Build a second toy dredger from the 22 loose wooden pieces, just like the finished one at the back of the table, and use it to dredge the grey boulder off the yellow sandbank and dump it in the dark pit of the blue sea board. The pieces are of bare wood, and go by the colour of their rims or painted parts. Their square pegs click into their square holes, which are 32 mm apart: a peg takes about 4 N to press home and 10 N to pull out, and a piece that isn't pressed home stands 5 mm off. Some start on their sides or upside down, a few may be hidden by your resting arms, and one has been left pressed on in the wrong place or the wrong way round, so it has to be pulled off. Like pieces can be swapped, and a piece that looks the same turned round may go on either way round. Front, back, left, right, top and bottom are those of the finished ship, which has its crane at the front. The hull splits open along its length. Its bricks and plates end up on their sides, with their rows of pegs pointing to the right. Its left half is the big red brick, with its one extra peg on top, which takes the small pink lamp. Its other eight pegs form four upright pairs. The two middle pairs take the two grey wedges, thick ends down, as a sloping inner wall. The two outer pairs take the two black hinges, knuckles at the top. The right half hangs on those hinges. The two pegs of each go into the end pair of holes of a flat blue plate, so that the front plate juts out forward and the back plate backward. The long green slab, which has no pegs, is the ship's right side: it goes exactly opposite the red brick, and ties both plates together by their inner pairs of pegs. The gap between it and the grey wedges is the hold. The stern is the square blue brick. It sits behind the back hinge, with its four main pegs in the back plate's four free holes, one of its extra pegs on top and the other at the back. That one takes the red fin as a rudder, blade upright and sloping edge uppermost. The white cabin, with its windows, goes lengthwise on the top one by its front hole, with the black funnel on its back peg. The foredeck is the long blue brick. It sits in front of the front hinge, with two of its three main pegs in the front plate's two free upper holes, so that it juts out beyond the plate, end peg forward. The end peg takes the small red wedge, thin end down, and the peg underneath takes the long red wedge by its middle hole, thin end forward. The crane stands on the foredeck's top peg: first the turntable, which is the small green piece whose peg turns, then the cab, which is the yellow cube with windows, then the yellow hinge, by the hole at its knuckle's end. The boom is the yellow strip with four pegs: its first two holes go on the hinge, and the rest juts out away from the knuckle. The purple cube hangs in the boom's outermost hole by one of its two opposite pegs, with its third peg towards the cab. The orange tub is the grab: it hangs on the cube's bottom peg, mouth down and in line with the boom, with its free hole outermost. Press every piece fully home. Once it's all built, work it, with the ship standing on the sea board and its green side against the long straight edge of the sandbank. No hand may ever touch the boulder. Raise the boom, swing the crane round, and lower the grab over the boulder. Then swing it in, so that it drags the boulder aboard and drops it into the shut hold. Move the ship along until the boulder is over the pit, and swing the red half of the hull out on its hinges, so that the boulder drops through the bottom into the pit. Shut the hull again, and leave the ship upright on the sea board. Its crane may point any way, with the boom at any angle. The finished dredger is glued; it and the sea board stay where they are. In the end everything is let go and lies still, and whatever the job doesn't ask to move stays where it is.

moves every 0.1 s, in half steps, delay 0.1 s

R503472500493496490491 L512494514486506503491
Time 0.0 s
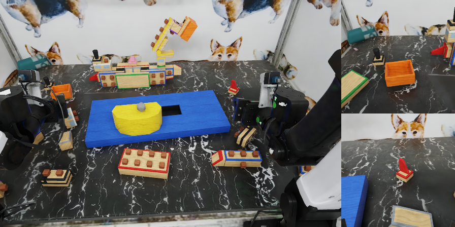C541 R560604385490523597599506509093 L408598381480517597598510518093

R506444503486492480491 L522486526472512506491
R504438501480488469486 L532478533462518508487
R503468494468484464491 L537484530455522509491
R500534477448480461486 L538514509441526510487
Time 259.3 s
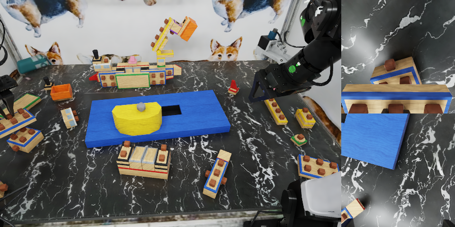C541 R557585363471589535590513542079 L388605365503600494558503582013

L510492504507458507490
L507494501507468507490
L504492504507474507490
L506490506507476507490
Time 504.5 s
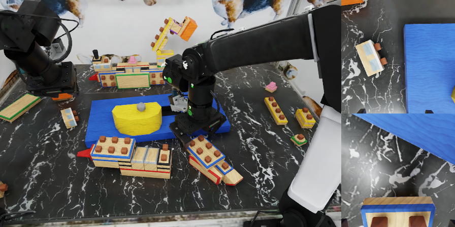C541 R517615351502600499582499557089 L430590373500588547599494511051

R499518504
R499516504
R500512503
R499510501
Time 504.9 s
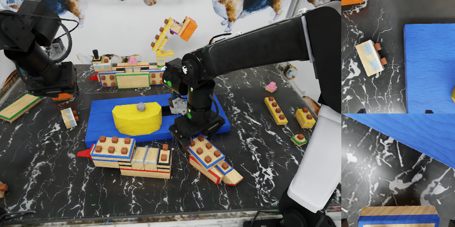C541 R517618351501600499582499557089 L430590373500588547599494511051

R499506501
R500504503
hold
hold
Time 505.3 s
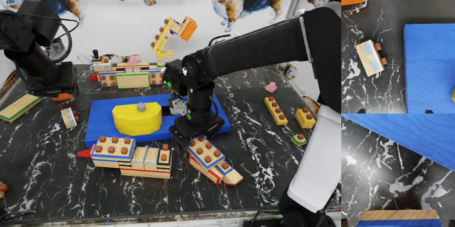C541 R517618351501600500582499557089 L430590373500588547599494511051

R501502501500502500460
R501502501500502500460
R503502500500502500460
R501502499499502499460
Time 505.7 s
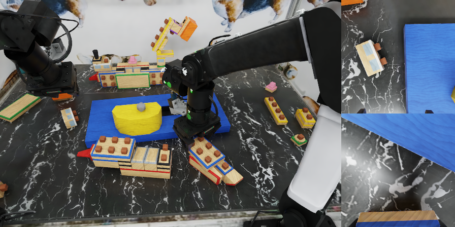C541 R517618351501600500582499557063 L430590373500588547599494511051

R501502499500502500460
R501502499500502500460
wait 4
R501490499
R501478499
R501458499
R501438499
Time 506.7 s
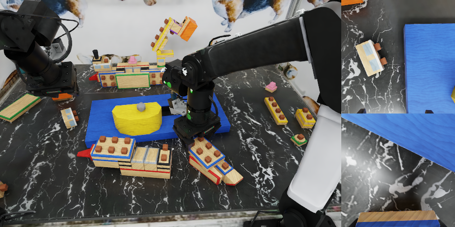C541 R517618351502600499582499557063 L430590373500588547599494511051

R489396503500494500490
R477362506501486501490
R472360495501472501490
R474380475499460499490
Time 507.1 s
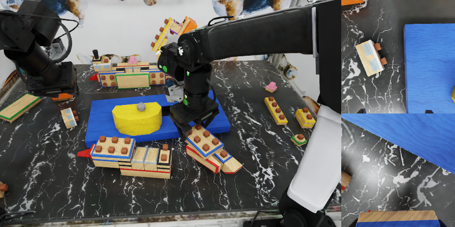C541 R511601354498600503578499563064 L430590373500588547599494511051

R484420456494450494490
R486440454493446493490
R482458458494446494490
R477466464496446496490
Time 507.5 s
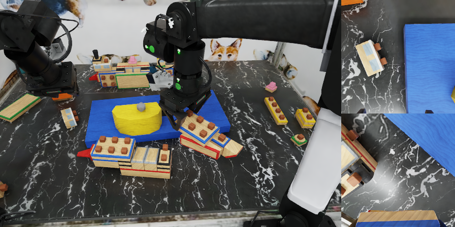C541 R507593348500600501559499580064 L430590373500588547599494511051

R471476467497444497490
R468484469499444499490
R468492469499444499490
R468496472500448500490
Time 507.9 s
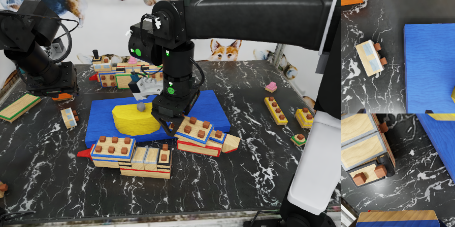C541 R502593343501600500539500592064 L430590373500588547599494511051

R476494482501460501490
R481500490500470503490
R486506495500478503490
R489512495501480501490
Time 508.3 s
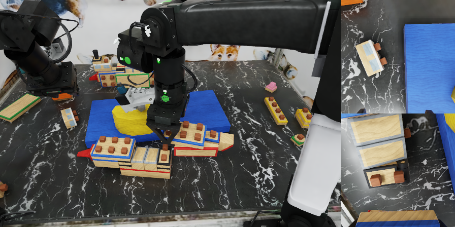C541 R499594340501600500523500597064 L430590373500588547599494511051

R490514490500482500490
R490512493500484500490
R490510496501486501490
R491510494501486501490
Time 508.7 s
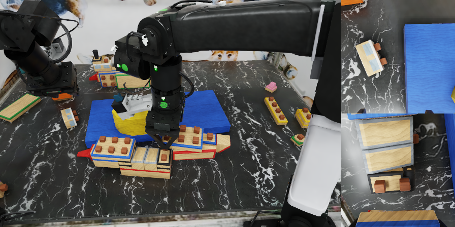C541 R498597339501600500515500599064 L430590373500588547599494511051

R491510494500488500490
R494502497501490501490
R496498501501494501490
R499496501
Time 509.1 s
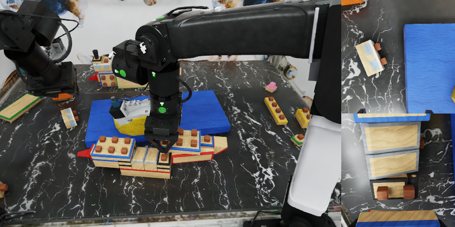C541 R497599338501600500511500599064 L430590373500588547599494511051

R500494500
R500492500
R501494499
R501492499
R501492499
R500492500
R500492500
R500492500
R501492499
R500492500
R500492500
R500492500
R500492500
R500492500
R501492501
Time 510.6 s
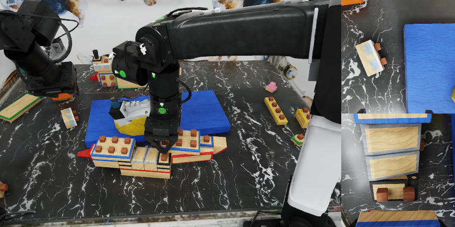C541 R497600338500600500511500599064 L430590373500588547599494511051

R501492501
R501492501
R500492500
R500492500
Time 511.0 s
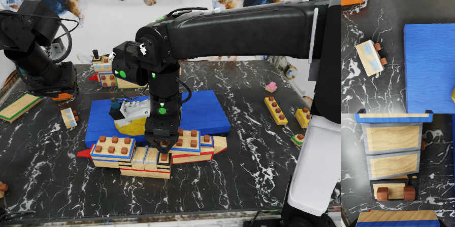C541 R497599338501600500510500599064 L430590373500588547599494511051

R499492501
R499492501
R499494501
R499494501
R501494501
R501494501
R501494501
R501494501
R501494501
R501494501
R501494501
R500494503
R499496501
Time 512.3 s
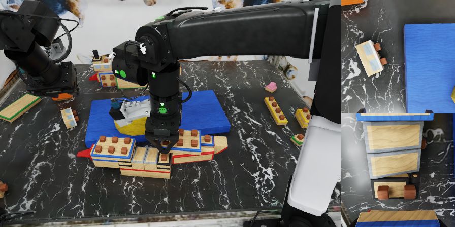C541 R497599338501600500510500600064 L430590373500588547599494511051

R499496501
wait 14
R503510500
R504520499501498499490
R504532499
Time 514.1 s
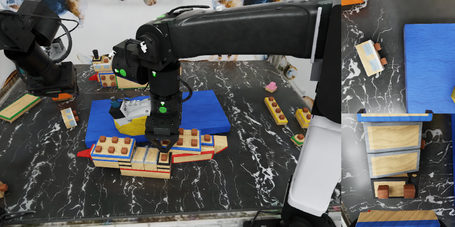C541 R497599338500600501510499600064 L430590373500588547599494511051

R506540497
R504538499
R500530500
R494526500
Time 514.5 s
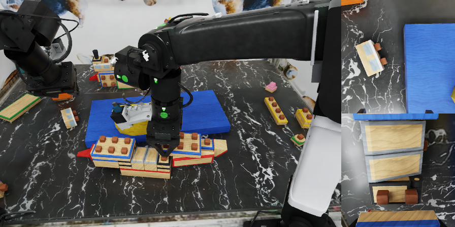C541 R497602338500600501510499600064 L430590373500588547599494511051

R492526500
R494532497
R497536497497498494490
R499538496498498493490
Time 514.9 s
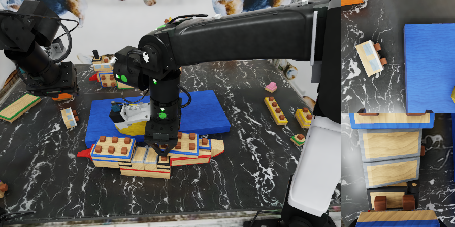C541 R496602339498600502510498600064 L430590373500588547599494511051

R500536494496498493490
R500534494496498493490
R500532494496500493490
R500532494496500493490
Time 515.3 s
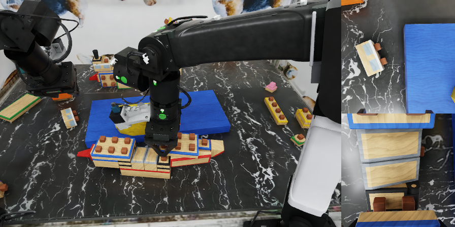C541 R496603339498600502510498600064 L430590373500588547599494511051

R500532494496500493490
R500532494496498493490
R500532494496498493490
R500528494497498494490
R501520496
R501518496
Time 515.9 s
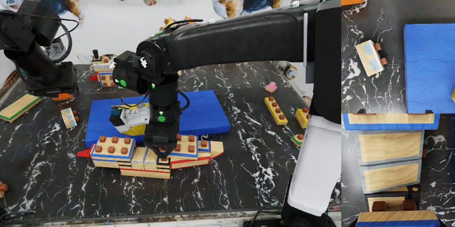C541 R496605339500600502509498600064 L430590373500588547599494511051

R501518496
R501518496
R501518496
R501516496
R501518496
R501516496
R501514496
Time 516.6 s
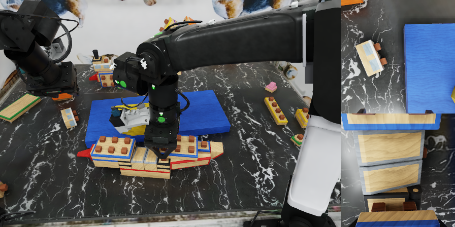C541 R496605339500600502509498600064 L430590373500588547599494511051

R501512496
R501512496
R501512496
R501512496
R501512496
R501512496
R503508497
R501502499
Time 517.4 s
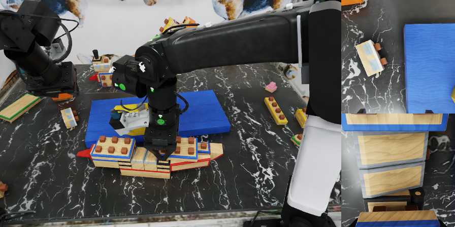C541 R496607338501600501509499600064 L430590373500588547599494511051

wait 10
R501502499
R501504499
R501506499
R501508499
R501508499
R501506499
R501508499
R500510500
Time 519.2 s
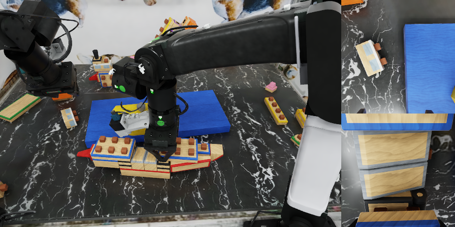C541 R496607338501600501509499600064 L430590373500588547599494511051

R500512500
R500512500
R500512500
R501510499
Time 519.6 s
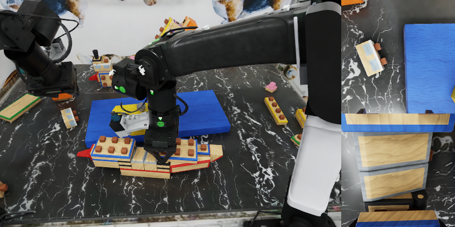C541 R496608338501600501509499600064 L430590373500588547599494511051

R501508499
R501508499
R501508499
R503506500
R503506500
R501506499
R503506500
R503506500
R503506500
R501506499
R503506500
R501506499
R503504500
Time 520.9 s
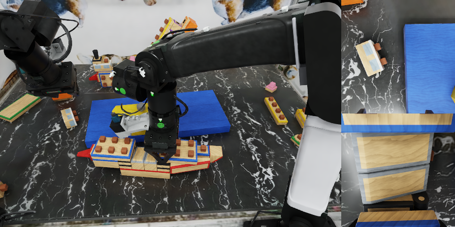C541 R496609338501600501509499600064 L430590373500588547599494511051

R503504500
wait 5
R506514497497502494490
R510524496496502493490
R513530493496502490490
R515534493494502489490
R517538491493502487490
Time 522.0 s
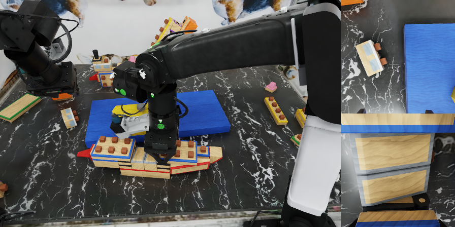C541 R496610338501600501509499600064 L430590373500588547599494511051

R520540488491500486490
R521538487491500486490
R524542487491500483490
R528546485490500482490
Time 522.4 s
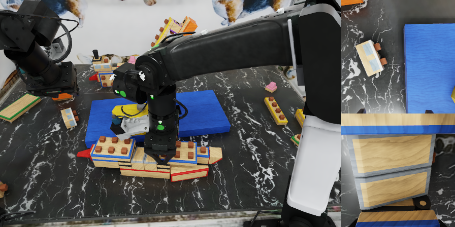C541 R496610338501600501509499600064 L430590373500588547599494511051

R528548485490500482490
R527548484490500482490
R527548484490500482490
R527548484490500482490
R528548483490500482490
R528548483490500482490
R527548484490500482490
R528548483490500482490
R528548483490500482490
R527548484488500483490
R528548483488500483490
R522540485490500485490
R518532490493500487490
R514524494496500490490
R510516496497500494490
R504508499499500496490
R500500500500500500490
R500500500500500500520
R500500500500500500520
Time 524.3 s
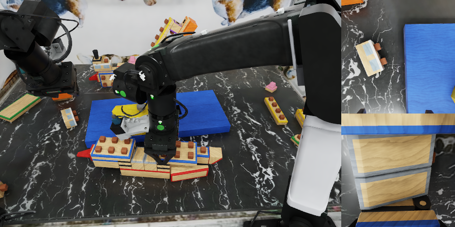C541 R496610338501600501509499600073 L430590373500588547599494511051

R500500500500500500518
hold
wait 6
L479492519494506506510
L457484539489514512510
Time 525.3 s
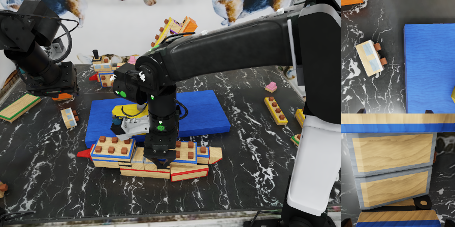C541 R496610338501600501509499600082 L430590373500588547599494510055

L446478553486518514505
R499488501 L442492552480524514510
R499476501 L443510539476530513510
R499464501 L440520536475532512506
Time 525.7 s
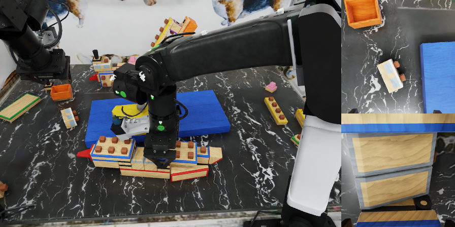C541 R496610338502600501509499600082 L417586384496591541600503504070

R496456501 L437526534475532509510
R500454500 L437526531477532506510
R501454499 L437528531479532505506
R503438497 L437532525480530503510
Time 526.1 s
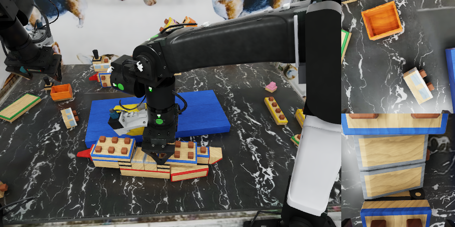C541 R495604338502600501509499600082 L404589391496594533600507494081

R503418497 L437536522480530500510
R506406497 L437540520482530499506
R508432494 L435542515483530497500
R514462491 L435544512484530496500
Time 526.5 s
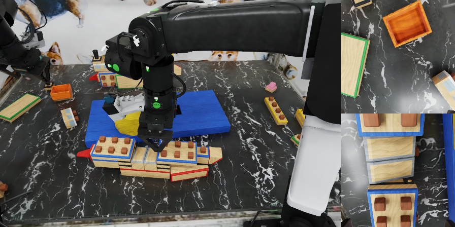C541 R494593339499600502509498600082 L392594395497596528599508485089

R515486490497500494500 L438544510483530495500
R513490493 L438548507486528492500
R506490497 L439552502486528492500
R503490497 L446552498487526490500
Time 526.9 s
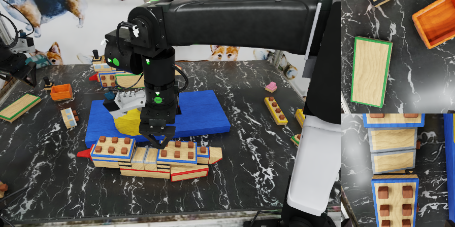C541 R495593338502600501509499600082 L379599398499597523597507475089

R501490499 L466540498490522490500
R501490499 L479538496493520490500
R501490499 L487536496493518490500
R501490499 L489536497494514489500
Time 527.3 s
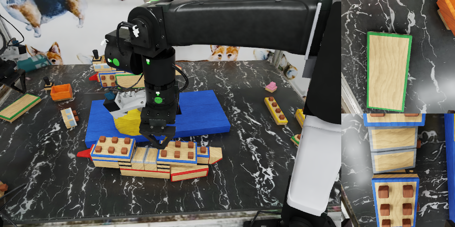C541 R495593338502600501509499600082 L371605398502598520594505467089

R501490499 L487536499496512490500
R501490499 L491534497496510490500
R500490500 L496530499496508490500
R499490499 L497528500497508492500
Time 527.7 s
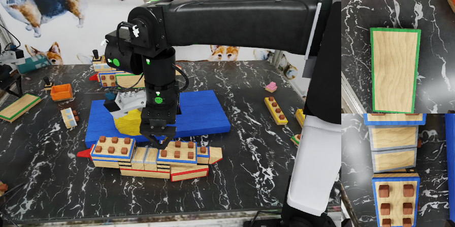C541 R496593338503600500509499600082 L368607397504598519593503464089

R497490500 L496526501497508492500
R497492500 L496526501497508492500
R497492500 L494526503497506492500
R497492500 L501524501497506492500
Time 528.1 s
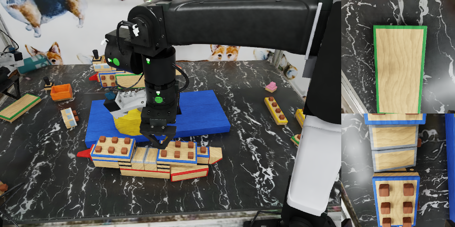C541 R496593338503600500509499600082 L366610397504598518593503462089

R497492500 L507520501497504492500
R497492500 L510516501497504492500
R497494500 L510514501497504492500
R500494500 L510514501497502492500
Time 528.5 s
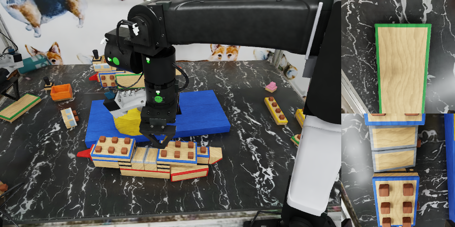C541 R496592338502600501509499600082 L365610397504598518592503462089

L511516500497502492500
R500496500 L513518498496502490500
R500496500 L513518498496502490500
L513518498496502490500
L513518498496502490500
R500496500 L513518498496502490500
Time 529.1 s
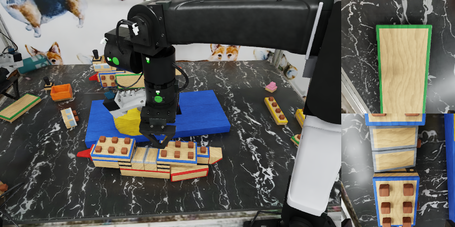C541 R496592338502600500509499600082 L365610398505598518592503462089

L511516497497502492500
L508508497497502494500
L504500499
hold
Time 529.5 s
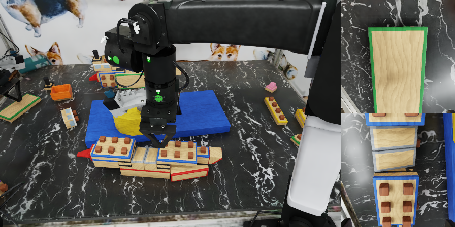C541 R496592338502600501509499600082 L367612398508598517592499461089

hold
hold
hold
L501522501
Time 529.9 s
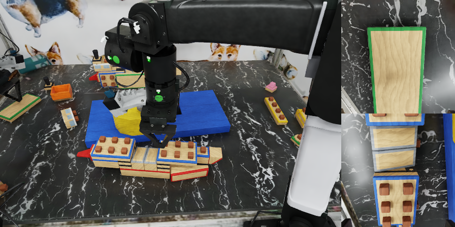C541 R496592338502600501509499600082 L367612397508598517592499461089

L503540506
L503552508501498499500
L503556508
L503546511
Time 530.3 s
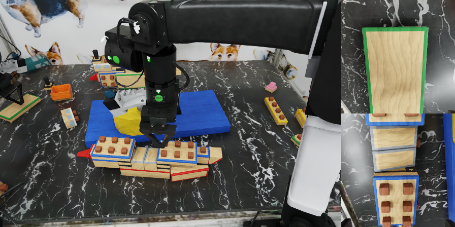C541 R496592338502600501509499600082 L367617397509598516592497461089

L503534514
L503528514
L506526511
L506528508
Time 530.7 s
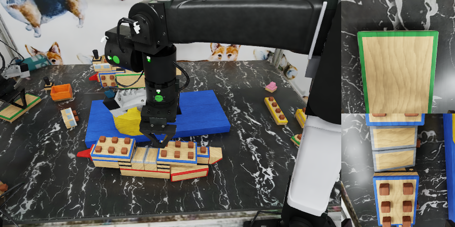C541 R496592338502600501509499600082 L366621399509598517592499461089

L507530507
L507526504
L509522503
L509518503
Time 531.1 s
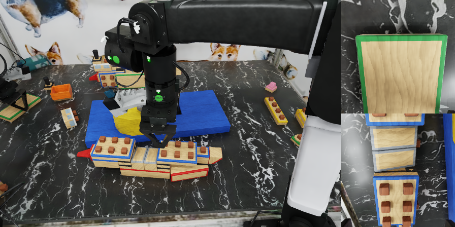C541 R496592338502600501509499600082 L366623399509598517592499461089

L507514504
L509514503
L510514501
L510512501
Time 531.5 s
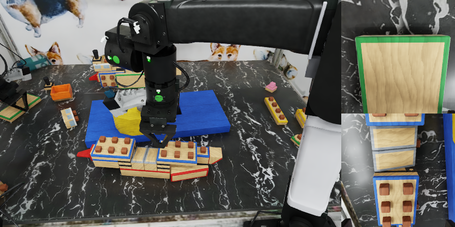C541 R496592338502600501509499600082 L366624399509598518592499461089

L508512500
L508512500
L508512500
L508512500
L508512500
L508510500
L507506501
L504502501
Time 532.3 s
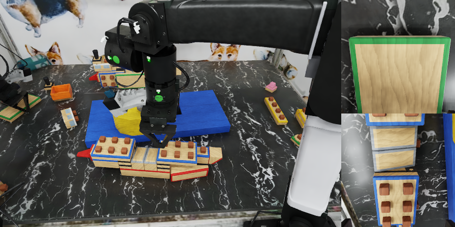C541 R496592338502600501509499600082 L367625399509598517592498462089

hold
hold
hold
hold
L501500501500500500460
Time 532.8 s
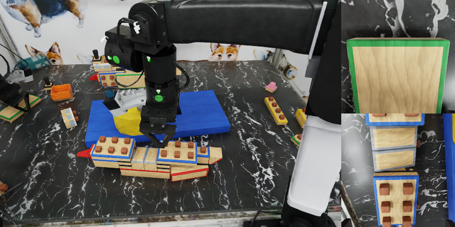C541 R496592338502600501509499600082 L367625399509598517592498462080

L501498501500500500460
L501498501500500500460
L499498501500500503460
L499498501500500503460
